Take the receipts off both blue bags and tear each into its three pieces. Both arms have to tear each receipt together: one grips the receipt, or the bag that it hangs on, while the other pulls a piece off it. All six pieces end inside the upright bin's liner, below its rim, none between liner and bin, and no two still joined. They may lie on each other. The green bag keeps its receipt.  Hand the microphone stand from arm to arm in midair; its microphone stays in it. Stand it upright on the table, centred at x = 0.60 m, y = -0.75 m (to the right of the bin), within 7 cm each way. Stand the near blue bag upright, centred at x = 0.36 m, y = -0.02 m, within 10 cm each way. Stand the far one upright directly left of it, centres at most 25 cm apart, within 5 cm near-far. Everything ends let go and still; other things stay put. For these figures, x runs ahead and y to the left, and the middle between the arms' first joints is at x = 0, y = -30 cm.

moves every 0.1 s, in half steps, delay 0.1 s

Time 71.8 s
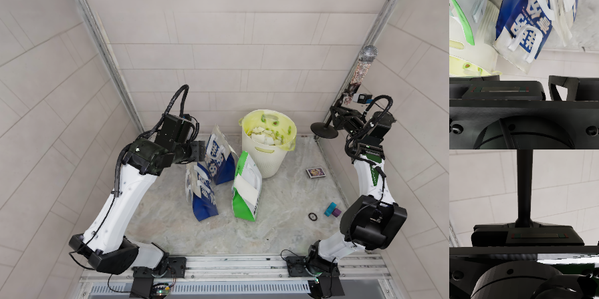C549 R616615408477496597403491476023 L475627360520571568402516512065

R569564572516536485490 L445614506457446531500
R548576563518528484490 L453610503462456528500
R523600551516518485490 L461602501471470523500
R504620549515510487490 L468600503475480520500
R495630545515508487490 L474588503478486517500
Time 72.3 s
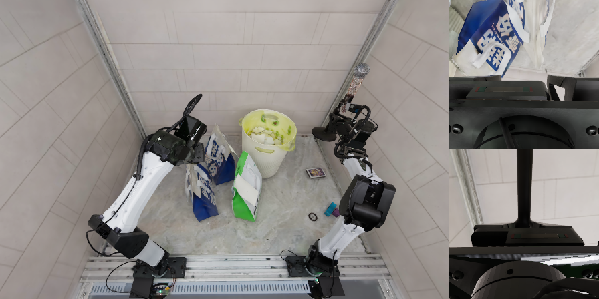C549 R629638422496498600400493496023 L469640362496582557401506484061

R492628544517506487490 L481568506485492513500
R493616540519506486490 L482550503486492510500
R492606538521506486490 L481544499486494510500
R493588531523504485490 L482540497486494510500
R491576526523504485490 L482540495486496510500
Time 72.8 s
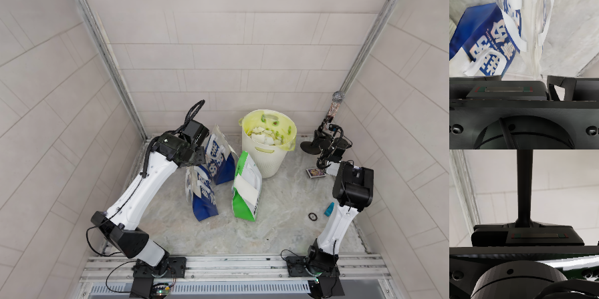C549 R628673432499501600400493499023 L469645364493583555402504482061

R491558519523502485490 L481540493485496513500
R492542515523502485490 L481542493485496513500
R495518512523502485490 L481542491485496513500
R495502512523500487490 L481542491485496513500
R496496509521500487490 L479542492485496513500
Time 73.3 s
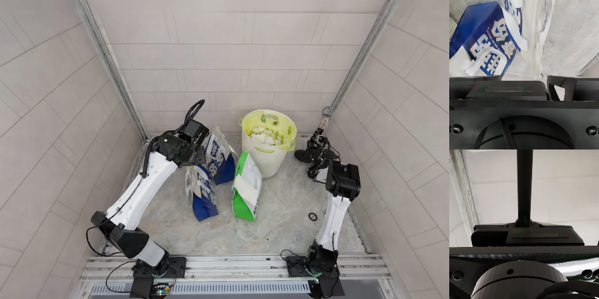C549 R627694435501500600400494501023 L469645364494583556402505481061

R493510506516500489490 L481542491485496513500
R493518504512500490490 L481542491485496513500
R493524504508500491490 L479542492485496513500
R493526504504500493490 L479542492485496513500
R492528502 L478542490483496513500
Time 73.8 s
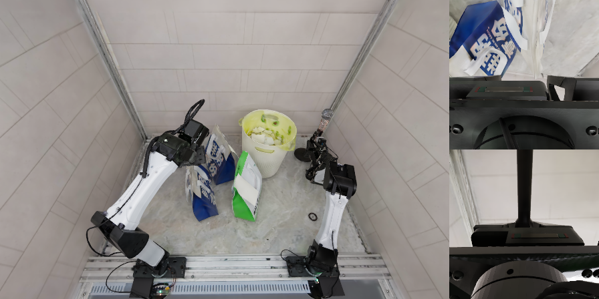C549 R628695436501491600400497501023 L469645364494583556402505481061

R492526502 L478542490483496513500
R492526502 L478542490483496513500
R494526502 L478542490483496513500
R494526502 L478542490483496513500
R494526502 L483540491484496511500
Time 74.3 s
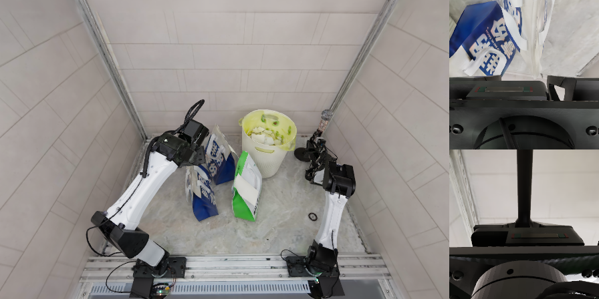C549 R628695436501489599400498501023 L468646364493583555402504481061

R494526502 L487532491488498510500
R494526502 L494520495492498507500
R494524502 L498514499495498504500
R494524500494498500490 L498510499
R496524499492498500490 L500510500
